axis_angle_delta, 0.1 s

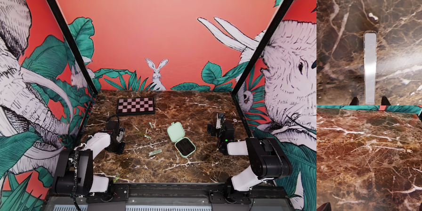R 385 -318 77, 88 -12 -46, -7 -99 12, 91. L 223 289 26, 12 -3 -99, -21 -98 0, 24. Camera -121 55 880, 63 0 -78, 1 -100 1

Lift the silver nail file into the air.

right position: 0.0 0.0 0.0
left position: -0.3 0.0 -1.2; gripper: 2.3
